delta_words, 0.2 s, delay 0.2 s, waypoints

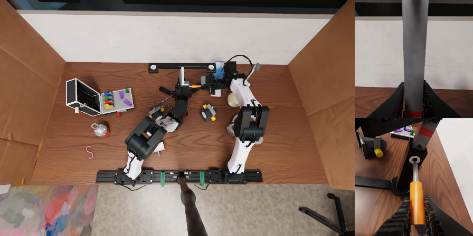R 135 747 456, -87 47 16, -2 -35 94, 15. L 36 678 452, -2 -14 99, 100 0 2, 20. Camera 902, 2 94 33, 100 -2 0

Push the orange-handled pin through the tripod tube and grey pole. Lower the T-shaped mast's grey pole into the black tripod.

R right 0 tipaway 0 close 15 L down 14 tipright 1 close 3
